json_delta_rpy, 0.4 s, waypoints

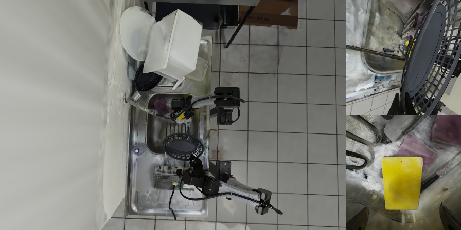R 277 -203 98, 11 8 -99, 57 -82 0, 90. L 226 87 286, 24 -60 -76, 25 -72 64, 5. Camera 345 -62 1480, 0 -8 -100, -100 -4 0

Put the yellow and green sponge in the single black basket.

{"right": {"position": {"x": 0.4, "y": 6.9, "z": -71.0}, "rotation": {"roll": -0.1, "pitch": 0.0, "yaw": -0.6}, "grip": 0.99}, "left": {"position": {"x": -0.4, "y": 0.1, "z": -0.2}, "rotation": {"roll": 0.1, "pitch": 0.1, "yaw": -0.1}, "grip": 0.00}}
